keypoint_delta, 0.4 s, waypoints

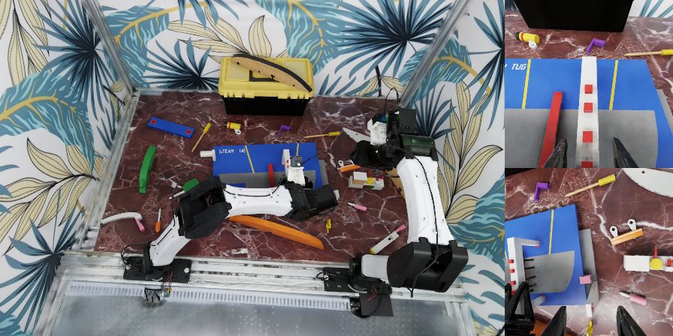R 317 754 466, -19 87 45, 97 25 -7, 41. L 129 863 460, -4 52 85, 100 0 5, 38. Camera 979, 1 87 50, 100 -1 0

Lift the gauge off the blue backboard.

R499499501497501499506502497 L498508503506504498497503499
